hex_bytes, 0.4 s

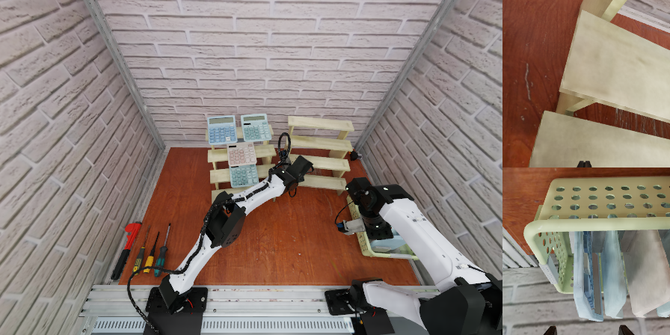R 442 632 231, 56 83 -3, 8 -1 100, 36. L 185 684 516, 21 67 71, 93 -37 7, 0. Camera 799, 1 78 63, 100 -1 0

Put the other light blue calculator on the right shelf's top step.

8027FA8027F68007F89C0800800800800800800FFF
